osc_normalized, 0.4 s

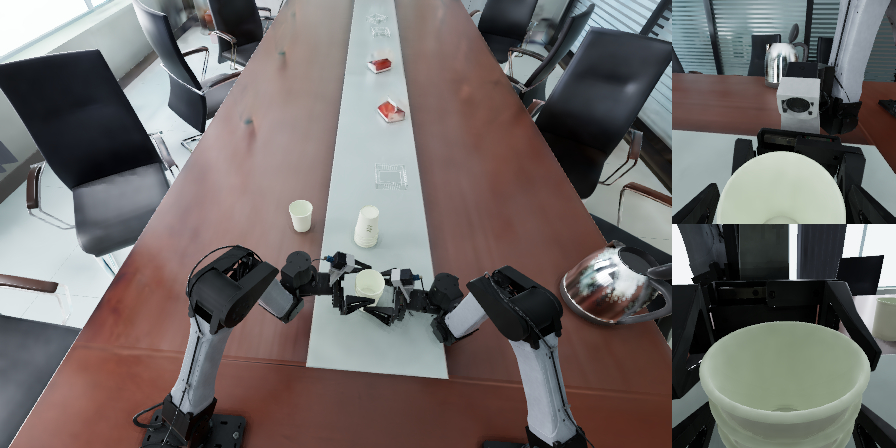R 331 -7 62, 9 100 -1, 100 -9 -2, 93. L 332 2 104, 9 -100 -1, -100 -9 1, 94. Camera -94 65 810, 66 4 -75, 8 -100 2

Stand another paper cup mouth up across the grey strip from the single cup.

[0.000, 0.000, 0.000, -0.014, 0.002, 0.000, -0.49, -0.001, -0.002, 0.000, 0.000, 0.000, 0.000, -0.56]
